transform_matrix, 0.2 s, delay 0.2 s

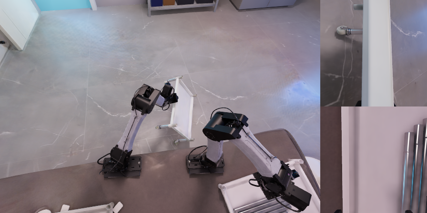R -133 -446 478, 8 -42 -91, -97 -24 3, 59. L 481 -118 308, 51 -57 -64, -19 -80 57, 24. Camera -200 37 1266, 54 -3 -84, -5 -100 0
right matrix: 0.233 -0.969 0.080 -0.133 -0.875 -0.245 -0.418 -0.446 0.425 0.027 -0.905 0.478; gripper: 0.059
left matrix: 0.838 -0.190 0.511 0.481 0.168 -0.801 -0.574 -0.118 0.519 0.567 -0.640 0.308; gripper: 0.024

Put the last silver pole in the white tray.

right matrix: 0.194 -0.977 0.093 -0.121 -0.898 -0.214 -0.384 -0.438 0.395 -0.009 -0.919 0.485; gripper: 0.060
left matrix: 0.888 -0.136 0.440 0.498 0.298 -0.557 -0.775 -0.034 0.350 0.819 -0.454 0.259; gripper: 0.000
